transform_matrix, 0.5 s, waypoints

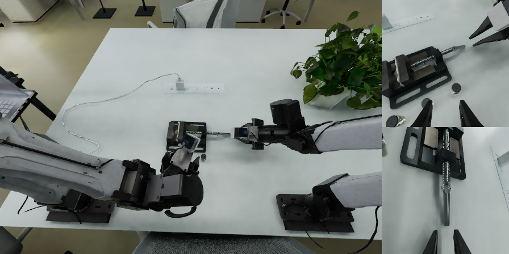R 238 -146 40, 35 69 -63, 88 -1 47, 21. L 121 16 92, 75 -39 -53, -48 -88 -4, 36. Camera -83 5 563, 56 3 -83, 3 -100 -1
right matrix: -0.319 0.882 0.348 0.238 0.720 -0.013 0.694 -0.146 0.617 0.472 -0.630 0.040; gripper: 0.021
left matrix: 0.446 -0.482 0.754 0.121 -0.280 -0.875 -0.394 0.016 0.850 -0.036 -0.526 0.092; gripper: 0.036

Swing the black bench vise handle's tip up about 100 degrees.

right matrix: -0.319 0.881 0.349 0.239 0.718 -0.015 0.696 -0.145 0.618 0.473 -0.628 0.041; gripper: 0.022
left matrix: 0.587 -0.501 0.636 0.140 -0.379 -0.864 -0.331 0.115 0.715 -0.047 -0.697 0.142; gripper: 0.037
